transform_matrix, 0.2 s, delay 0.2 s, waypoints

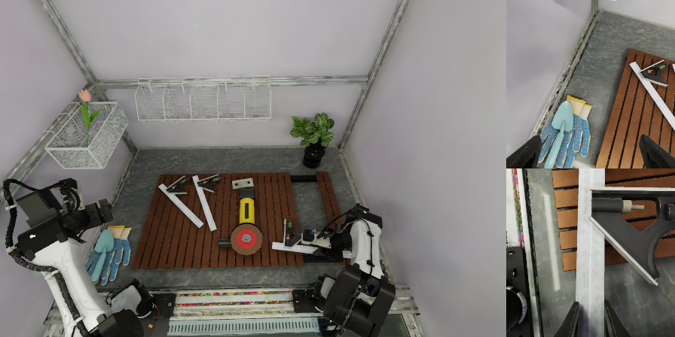R 142 -293 93, 6 49 -87, 99 -15 -1, 25. L 217 426 270, 66 23 -72, 34 -94 0, 94. Camera -123 -64 883, 63 -2 -77, -3 -100 0
right matrix: 0.135 0.989 0.062 0.142 0.859 -0.148 0.491 -0.293 0.494 -0.013 -0.869 0.093; gripper: 0.025
left matrix: 0.674 0.337 0.658 0.217 0.243 -0.942 0.233 0.426 0.698 0.003 -0.716 0.270; gripper: 0.094

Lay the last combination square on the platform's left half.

right matrix: 0.123 0.991 0.057 0.139 0.848 -0.134 0.512 -0.291 0.515 -0.015 -0.857 0.102; gripper: 0.014
left matrix: 0.675 0.337 0.657 0.217 0.243 -0.942 0.233 0.426 0.697 0.003 -0.717 0.269
